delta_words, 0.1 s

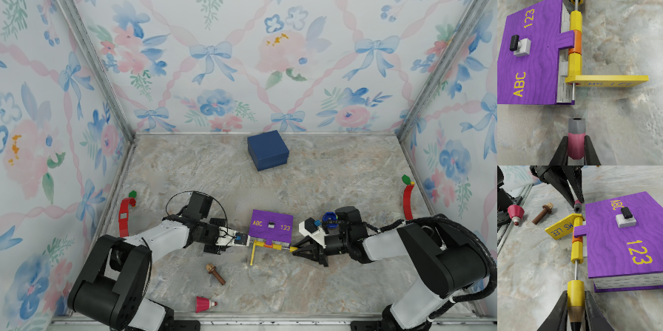R 143 847 341, -91 41 2, 14 25 96, 16. L -44 840 369, 65 74 15, -17 34 -93, 15. Camera 881, 0 78 62, 100 0 0

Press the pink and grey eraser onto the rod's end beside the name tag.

R right 0 close 6 L right 1 up 2 tipaway 0 close 6
